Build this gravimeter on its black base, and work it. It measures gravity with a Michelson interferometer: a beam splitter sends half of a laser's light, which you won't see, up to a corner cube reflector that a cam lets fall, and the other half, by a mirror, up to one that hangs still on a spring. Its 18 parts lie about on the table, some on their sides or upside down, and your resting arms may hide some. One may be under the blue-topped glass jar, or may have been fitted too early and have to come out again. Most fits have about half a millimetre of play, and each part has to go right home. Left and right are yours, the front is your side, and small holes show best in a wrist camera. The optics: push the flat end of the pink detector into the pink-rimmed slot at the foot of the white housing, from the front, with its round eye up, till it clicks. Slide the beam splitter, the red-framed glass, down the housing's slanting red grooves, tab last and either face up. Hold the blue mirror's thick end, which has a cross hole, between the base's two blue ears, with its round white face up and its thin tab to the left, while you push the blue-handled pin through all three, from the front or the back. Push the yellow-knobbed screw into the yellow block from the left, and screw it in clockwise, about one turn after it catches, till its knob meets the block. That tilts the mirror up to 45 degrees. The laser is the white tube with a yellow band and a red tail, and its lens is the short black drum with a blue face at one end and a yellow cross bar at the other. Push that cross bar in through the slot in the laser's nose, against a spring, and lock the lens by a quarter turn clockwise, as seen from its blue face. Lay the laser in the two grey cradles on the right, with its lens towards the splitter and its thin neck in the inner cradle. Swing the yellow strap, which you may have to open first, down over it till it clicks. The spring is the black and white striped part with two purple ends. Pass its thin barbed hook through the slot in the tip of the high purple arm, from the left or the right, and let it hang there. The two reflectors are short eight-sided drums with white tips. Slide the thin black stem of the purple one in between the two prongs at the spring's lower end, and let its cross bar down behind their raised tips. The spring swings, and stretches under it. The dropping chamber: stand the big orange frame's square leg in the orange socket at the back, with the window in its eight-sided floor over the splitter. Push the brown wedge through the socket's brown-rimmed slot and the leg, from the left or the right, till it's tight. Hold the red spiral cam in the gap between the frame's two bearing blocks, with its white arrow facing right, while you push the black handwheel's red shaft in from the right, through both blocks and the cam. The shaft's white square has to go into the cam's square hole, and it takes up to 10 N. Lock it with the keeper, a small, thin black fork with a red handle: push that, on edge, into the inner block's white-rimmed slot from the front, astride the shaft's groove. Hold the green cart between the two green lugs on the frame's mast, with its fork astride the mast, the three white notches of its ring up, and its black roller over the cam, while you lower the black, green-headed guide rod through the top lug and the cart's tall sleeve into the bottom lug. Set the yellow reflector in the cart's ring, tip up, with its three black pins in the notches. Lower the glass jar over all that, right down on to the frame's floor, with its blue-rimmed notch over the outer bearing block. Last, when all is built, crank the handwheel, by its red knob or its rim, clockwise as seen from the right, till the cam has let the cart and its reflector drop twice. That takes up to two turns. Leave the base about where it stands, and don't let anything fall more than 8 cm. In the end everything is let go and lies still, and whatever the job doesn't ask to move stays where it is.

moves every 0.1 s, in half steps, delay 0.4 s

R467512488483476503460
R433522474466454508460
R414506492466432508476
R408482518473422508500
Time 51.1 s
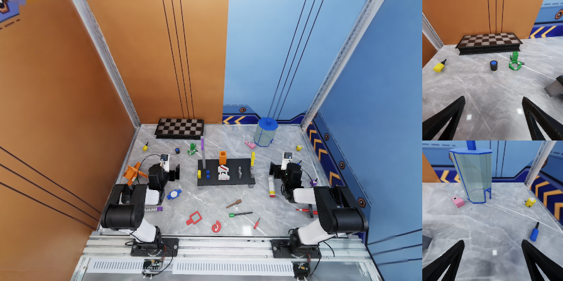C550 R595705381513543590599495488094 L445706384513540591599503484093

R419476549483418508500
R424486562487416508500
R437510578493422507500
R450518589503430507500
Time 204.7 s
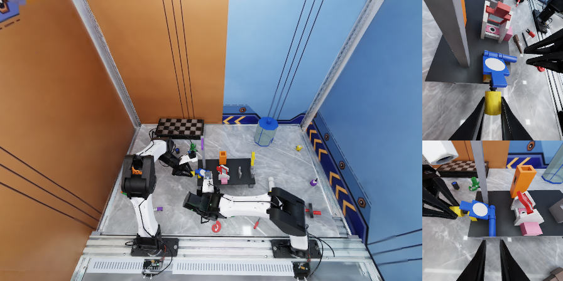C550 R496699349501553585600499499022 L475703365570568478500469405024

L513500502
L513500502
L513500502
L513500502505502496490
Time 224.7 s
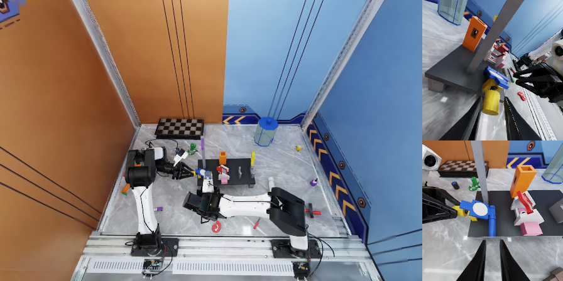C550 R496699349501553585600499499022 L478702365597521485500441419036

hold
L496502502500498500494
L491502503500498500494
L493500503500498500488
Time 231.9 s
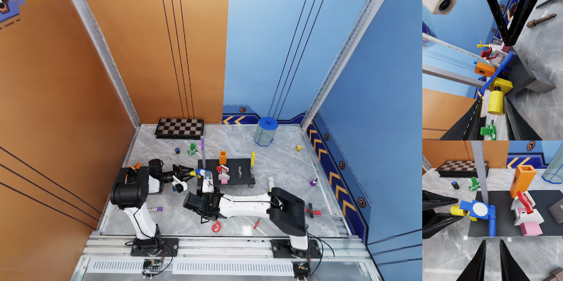C550 R496699349501553585600499499022 L477700367596512524500590456037

L506506492448504499500
L505506489448504499500
L506506487446504497500
L507508486445504499500
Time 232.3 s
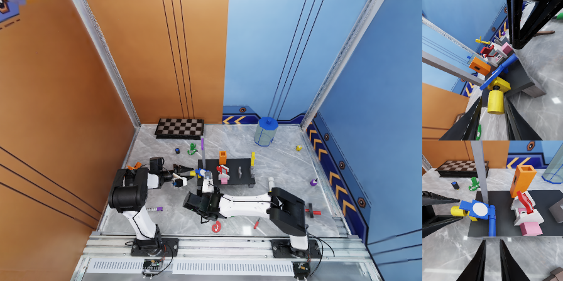C550 R496699349501553585600499499022 L477701367596517521501576436037

L507508486445504499500
L507510486443504498500
L507512486445504496500
L507512486443504495500
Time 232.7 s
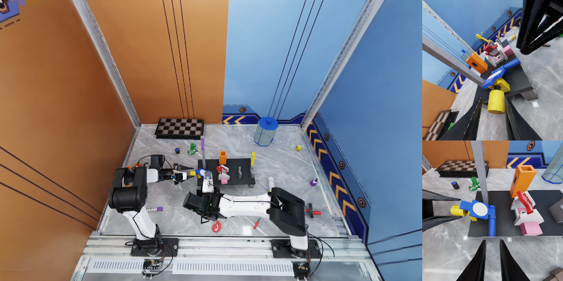C550 R496699349501553585600499499022 L477701367596522517501560420037

L507510486443504495500
L506510484443504495500
L507510483442504497500
L507510483442502497500
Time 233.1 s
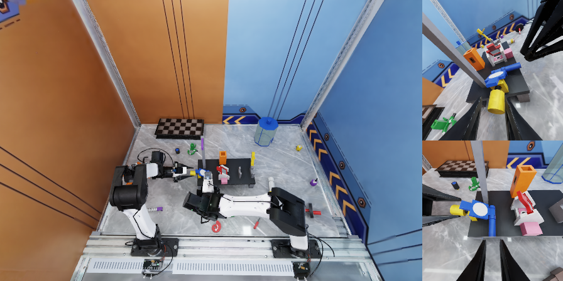C550 R496699349501553585600499499022 L477701367596525512501541409037

L507508483442502497500
L507508483440502496500
L507508483438502495500
L507508483437502496500
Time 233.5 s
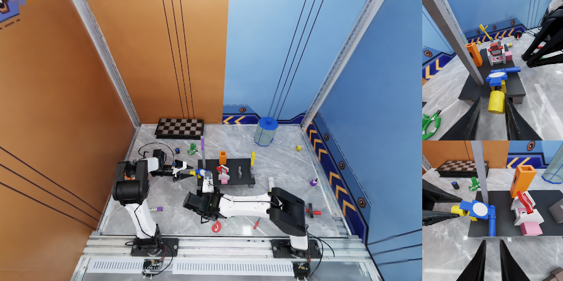C550 R496699349501553585600499499022 L477701367596527506501519402037

L508506481437502496500
L507502483437502496500
L507502483437502496500
L507502483436502495500
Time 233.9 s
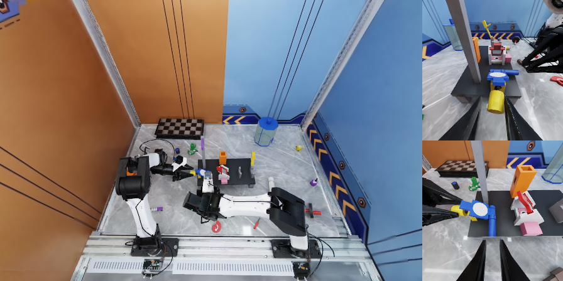C550 R496699349501553585600499499022 L477701367596528500501497400037

L508502481436502495500
L508502481436500495500
L508500481435500497500
L506498484449500497500
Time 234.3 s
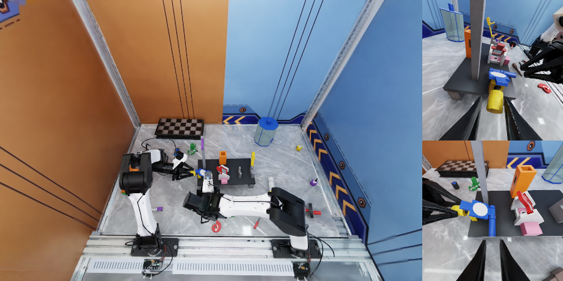C550 R496699349501553585600499499022 L477702367596527494501475403037

L506498487463502497500
L506498487473502497500
L507500490478502497500
L507502490482502498500
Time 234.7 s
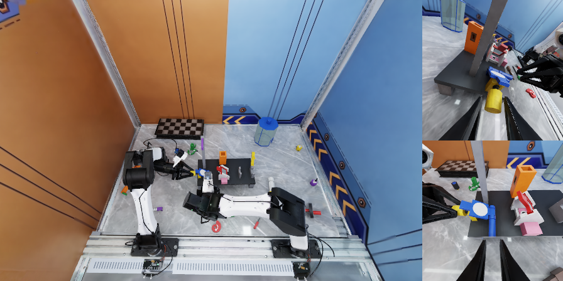C550 R496699349501553585600499499022 L477702366596524488501453412037

L507502493485502497500
L507502493488500497500
L506498494492500497500
L505496496
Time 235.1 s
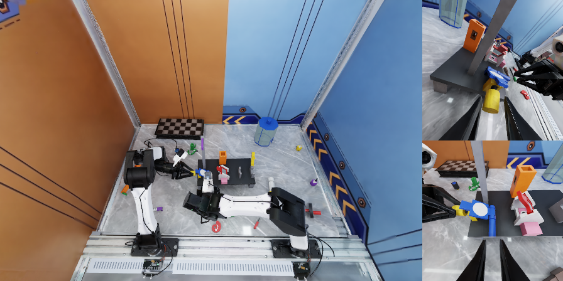C550 R496699349501553585600499499022 L477701366596523486501446416037

L504496498
hold
hold
hold
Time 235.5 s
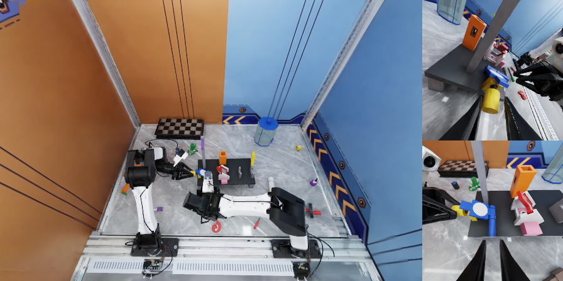C550 R496699349501553585600499499022 L477702365596522485500442419037

L496498502498498499494
L493500503498498499494
L497500501498500499488
L502500501501500498488
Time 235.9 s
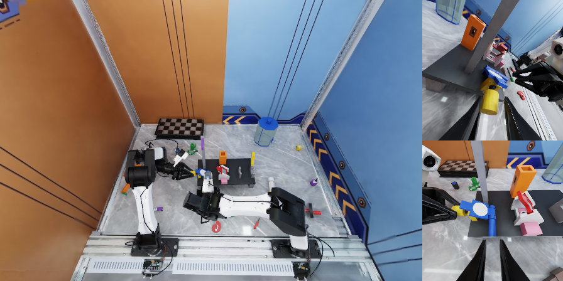C550 R496699349501553585600499499022 L477702365596521484500441419037

L503498502510500499488
L503496502518500498488
L502496501532500500494
L503496499543500500494
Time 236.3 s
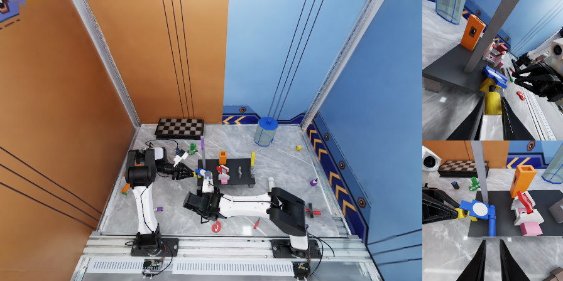C550 R496699349501553585600499499022 L477702364597521484500441420026

L503496499555502501494
L504494501560504504504
L504494501563504504500
L504494501564506505500
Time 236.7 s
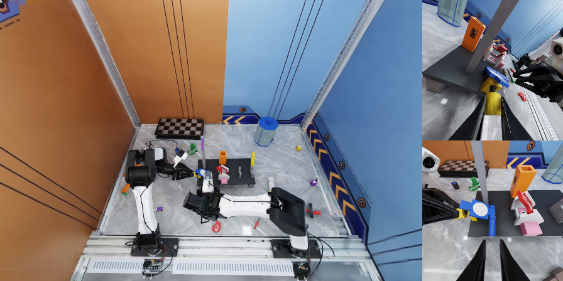C550 R496699349501553585600499499022 L478702365597520487500444417024

L504494501566506506500
L504494501562506505500
L504494501560504504500
L504494501557504505500
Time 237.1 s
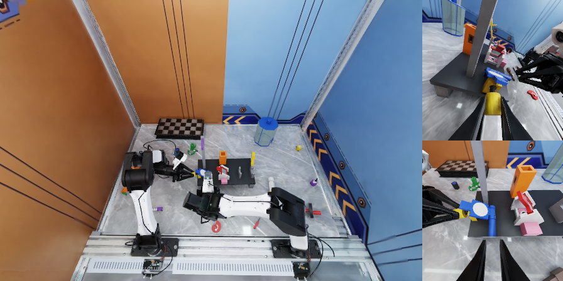C550 R496699349501553585600499499022 L477702365597522492501462408024

L506494499557502505500
L506492499555502504500
L506494499555502504500
L506494499555502504500
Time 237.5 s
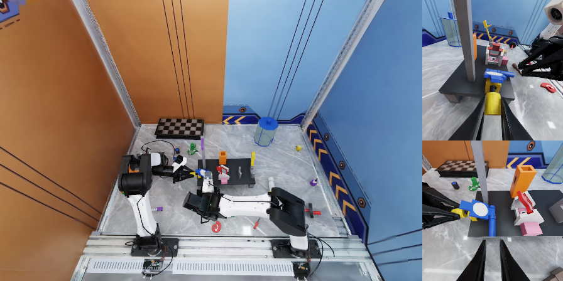C550 R496699349501553585600499499022 L478702365597524498501488401024

L506492499555502504500
L506492499554502503500
L506492499552502501500
L506492499552502501500
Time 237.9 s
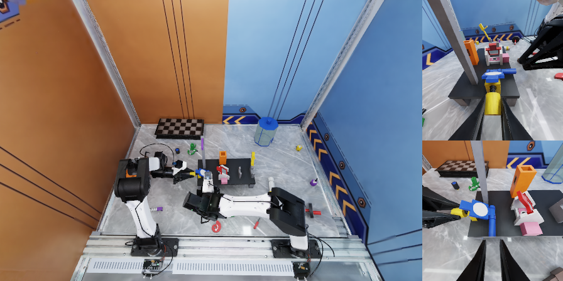C550 R496699349501553585600499499022 L477703365597524504501513401024

L507492497552502501500
L507492497552502501500
L507492497552502501500
L507492497553502500500
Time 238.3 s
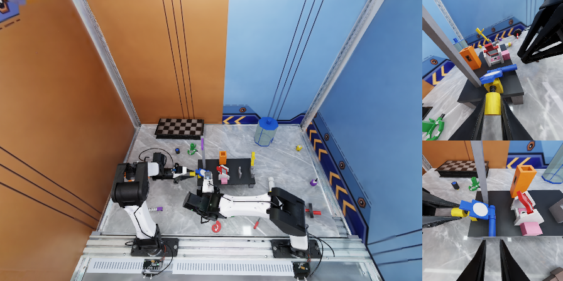C550 R496699349501553585600499499022 L478703365597523510501537407024

L507492497555502501500
L508492496555502501500
L508492496552502501500
L508492496550502500500
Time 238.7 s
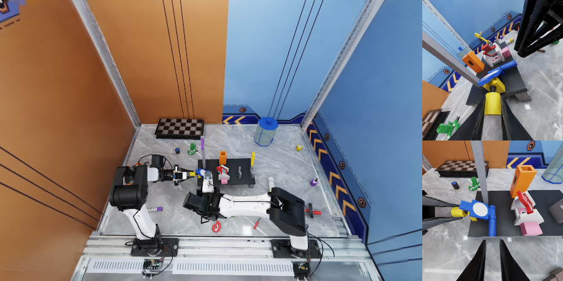C550 R496699349501553585600499499022 L478703366597521515501557418024

L508492496549502499500
L508492496549502499500
L508492496550502497500
L508492496550502497500
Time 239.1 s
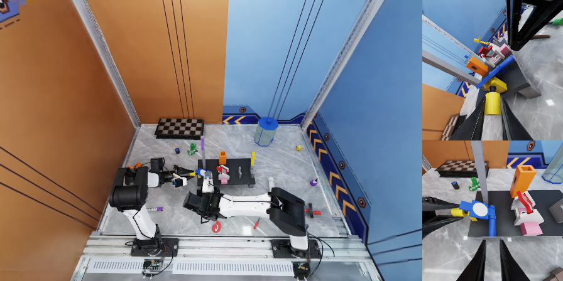C550 R496699349501553585600499499022 L478703366597517520500576436024

L509494494552502499500
L508492496553502500500
L508492496550502500514
L508492496548500501512
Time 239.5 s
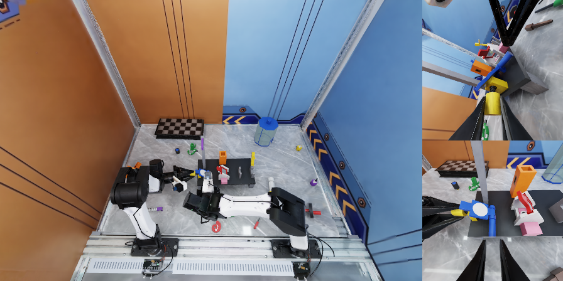C550 R496699349501553585600499499022 L478703366596512524500589454024

L501490498529498500508
L493478507516494501500
L489480509504492501500
L489480509504492501500
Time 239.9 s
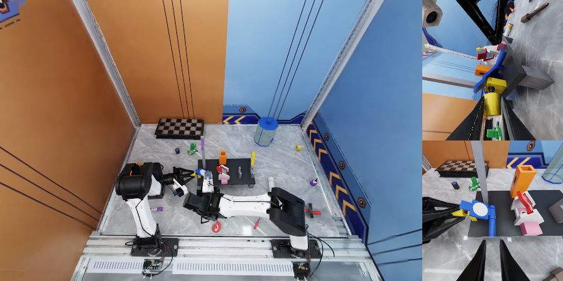C550 R496699349501553585600499499022 L478704366597506524500597475032

L492478509507494500500
L494478508509494501500
L493478510510494499500
L493478510510494499500
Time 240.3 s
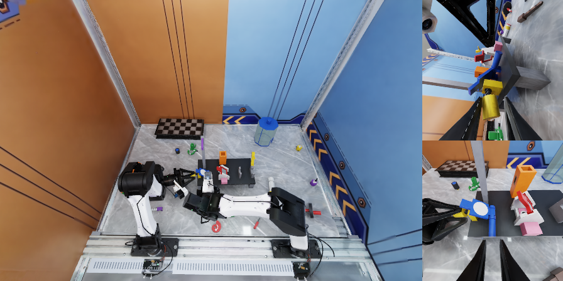C550 R496699349501553585600499499022 L478705365597505524500598478036

L493478510512494501500
L494482508509494501500
L494484508509494501500
L494490508506494502500
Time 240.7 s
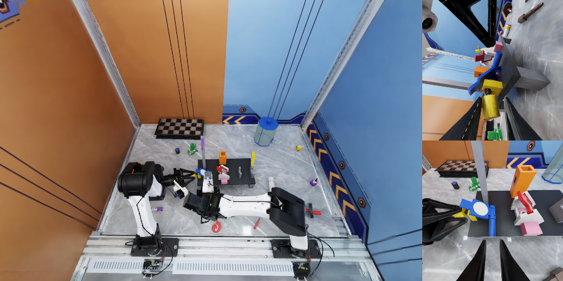C550 R496699349501553585600499499022 L478704365597505524500597477036

L496498507
L497500505
hold
hold
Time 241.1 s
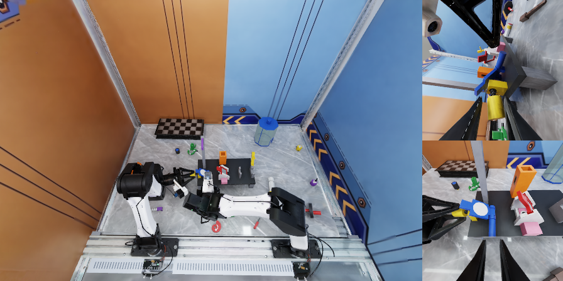C550 R496699349501553585600499499022 L478702366597505525500598481036

hold
hold
hold
L500502500486500500500
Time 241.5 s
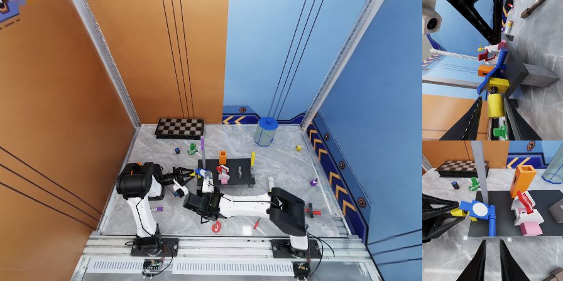C550 R496699349501553585600499499022 L478702366596505527500598482036

L500502500472500498500
L500500500462502499500
L500504500455502499500
L499506502451502498500
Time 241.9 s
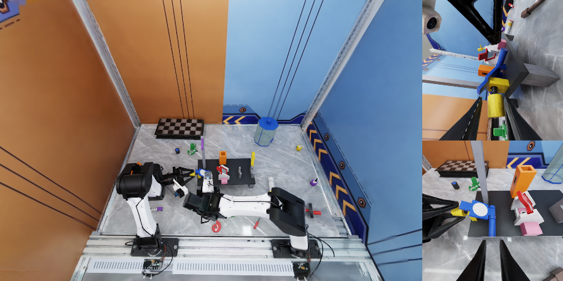C550 R496699349501553585600499499022 L478702366596505527500598481036

L501512498448502499500
L502512497448502499500
L504512493445502499500
L504510493445502499500
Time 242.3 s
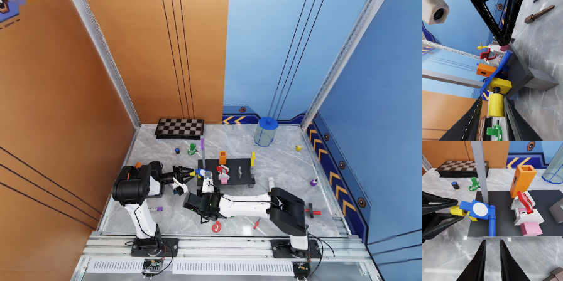C550 R496699349501553585600499499022 L478701366596509526500594467036

L504508493445502499500
L506508492446504497500
L507506490446504497500
L507506490446504497500
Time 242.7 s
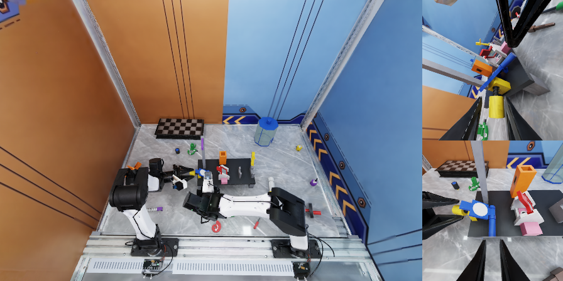C550 R496699349501553585600499499022 L477701367596515523500584445036

L508506488446504497500
L506506487446504497500
L507510486445504496500
L507512486443504498500
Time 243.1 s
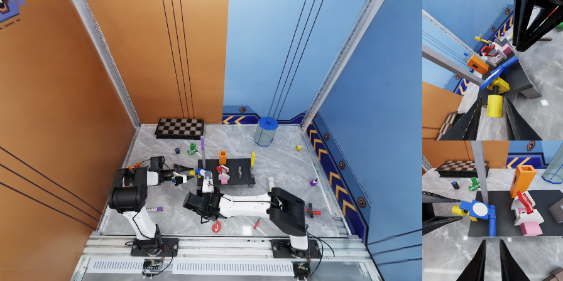C550 R496699349501553585600499499022 L477702367596520519500568427036

L507516486442502497500
L507516486442502497500
L507514486440502496500
L509512487440502496500
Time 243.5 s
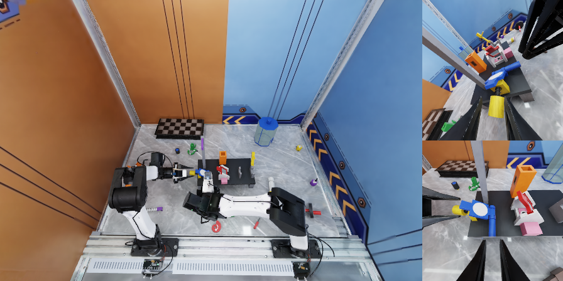C550 R496699349501553585600499499022 L477700367596523515500552415036

L509510487440502496500
L507510486440502496500
L507510486438502495500
L507508486437502496500
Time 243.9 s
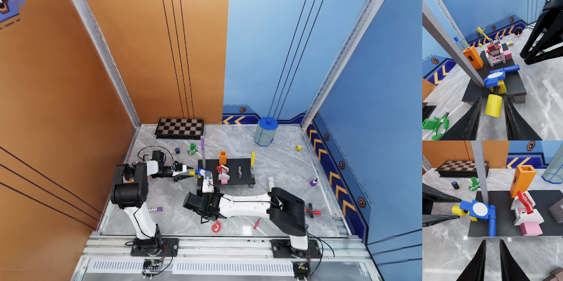C550 R496699349501553585600499499022 L477701367596526509501531405036

L508508484437502496500
L508506484438502495500
L508506484438502495500
L508506484437502496500
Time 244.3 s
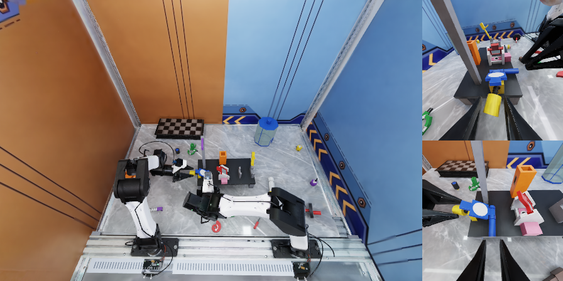C550 R496699349501553585600499499022 L477701367596527503501508400036

L509504487437502496500
L509502487437502496500
L507502486437500496500
L508502484437500496500
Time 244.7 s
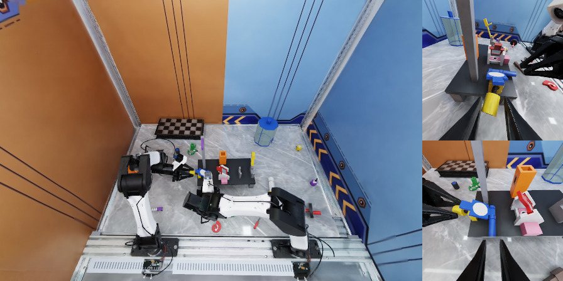C550 R496699349501553585600499499022 L477702366596527496501485401036

L508502484437500496500
L508502488449500497500
L508502488462500496500
L508500488473502497500
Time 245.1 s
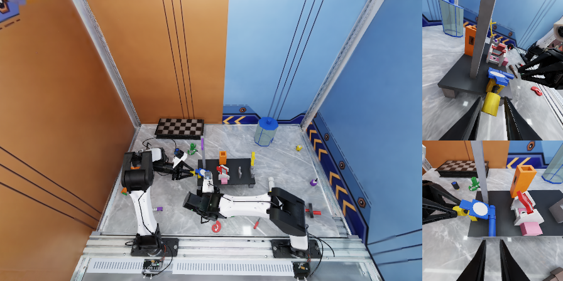C550 R496699349501553585600499499022 L477702366596525490500463407036

L508502491479502498500
L508504496482500498500
L508506496485500497500
L507504497487500498500
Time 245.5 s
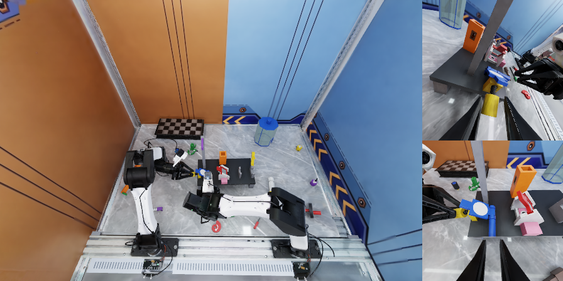C550 R496699349501553585600499499022 L477701365596523487501448415036

L507502497491500499500
L507498497
L504498498
L504498498
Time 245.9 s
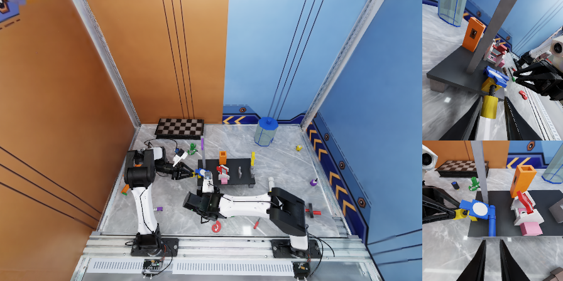C550 R496699349501553585600499499022 L477702365596522485500444417036

L504498498
hold
hold
hold
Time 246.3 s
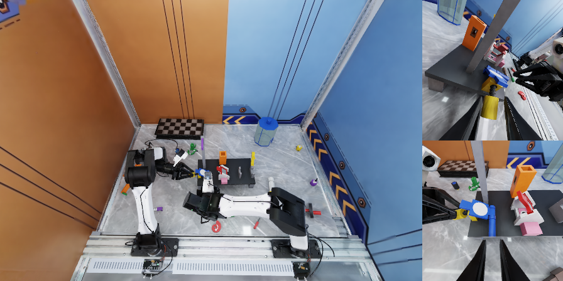C550 R496699349501553585600499499022 L477702365596522485500442419036

hold
hold
L490500501
L483500500
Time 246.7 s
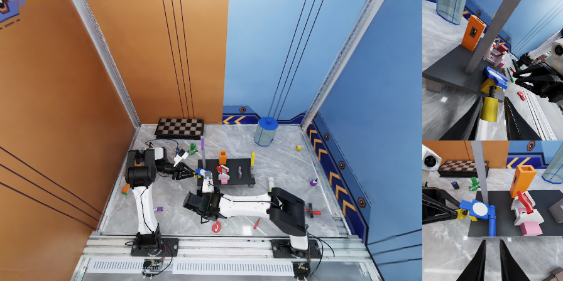C550 R496699349501553585600499499022 L478702365596521485500441419036

L479500503501498498494
L478500500500500500494
L484502499500500500488
L489502502504502501488
L494502501509502501488
L497500501511502502488
L497500501523502501488
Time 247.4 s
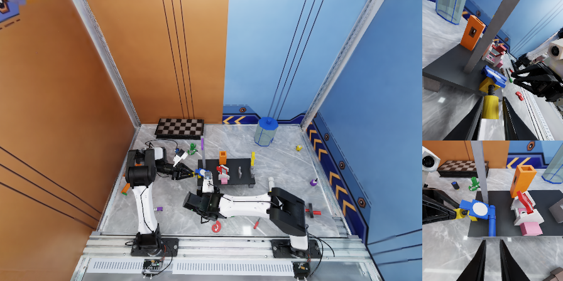C550 R496699349501553585600499499022 L477701364597520484499439420029

L494500501538502501494
L492498502549500502494
L489496502560500504494
L489496502563502506504
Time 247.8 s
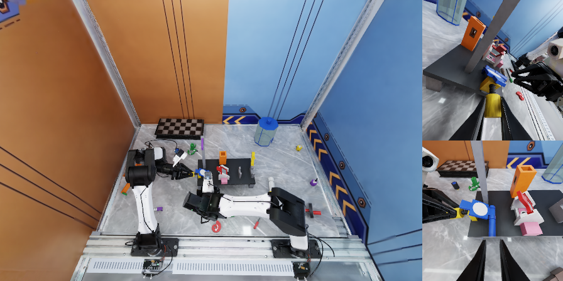C550 R496699349501553585600499499022 L477701364597519485499440420023

L491496503563502506500
L492498504562502508500
L493498507563502506500
L493498507563502506500
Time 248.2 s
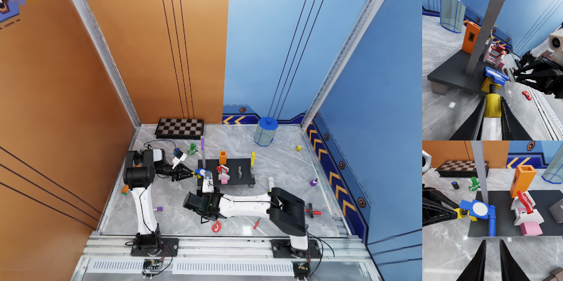C550 R496699349501553585600499499022 L477702364598520490500454411024

L494496508562502505500
L494494508563502506500
L494494508563500506500
L494494508564500505500
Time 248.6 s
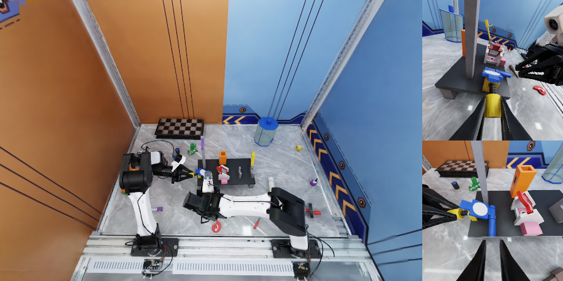C550 R496699349501553585600499499022 L476702364597522495501476403024

L494492508563500504500
L496492507558500503500
L496492507558500503500
L496492507558498503500
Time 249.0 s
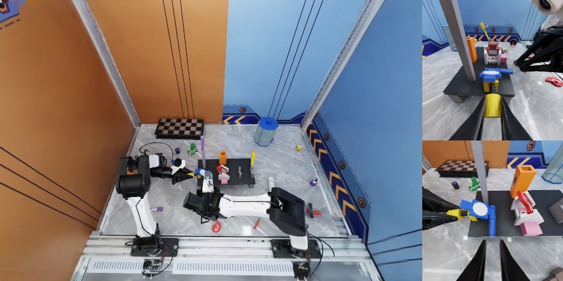C550 R496699349501553585600499499022 L476703364597524501500501400024

L496490507559498501500
L496490507559498501500
L497490505557500502500
L497490505555500501500
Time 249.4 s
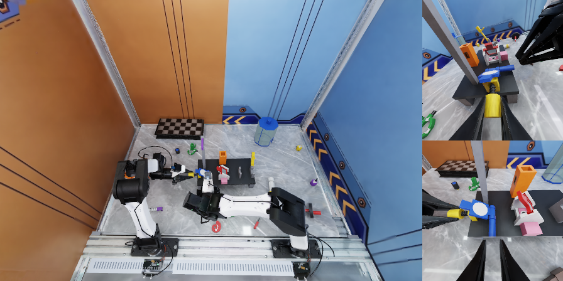C550 R496699349501553585600499499022 L476703364597524507500526403024

L497490505555500501500
L498490503558498500500
L498488503558498500500
L498488503558500500500
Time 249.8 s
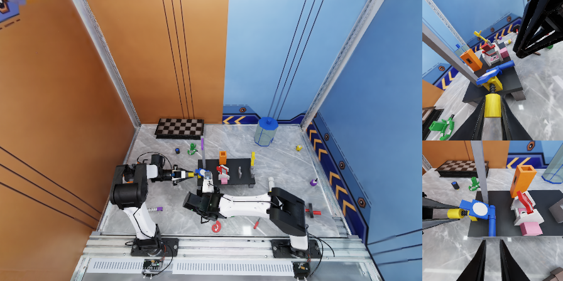C550 R496699349501553585600499499022 L476703365597522513500550413024

L498488503556500499500
L498488503556500499500
L499488502557500498500
L499488502557502498500
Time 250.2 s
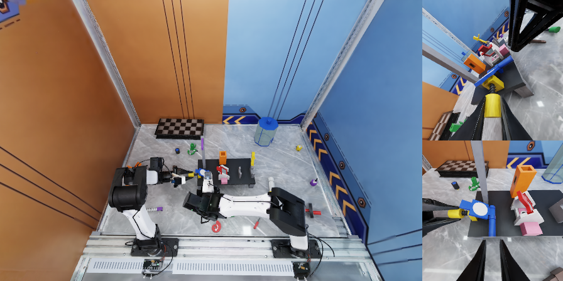C550 R496699349501553585600499499022 L476703365597519518500569428023

L499488502557502498500
L499488502556502499500
L497486501556500499500
L498488499556500499514
